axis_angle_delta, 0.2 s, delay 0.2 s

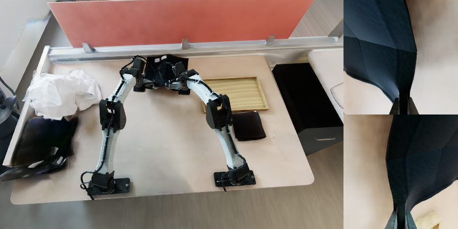R 533 -106 52, 40 -6 -92, 91 -13 40, 8. L 570 151 47, 38 -7 -92, -92 13 -38, 8. Camera -117 10 956, 47 -3 -88, -6 -100 0

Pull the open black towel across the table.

right position: 0.9 -0.7 -1.8; gripper: 0.0
left position: 1.0 0.3 -1.6; rotation: 0.55 -0.78 -0.28 1.7; gripper: 0.0
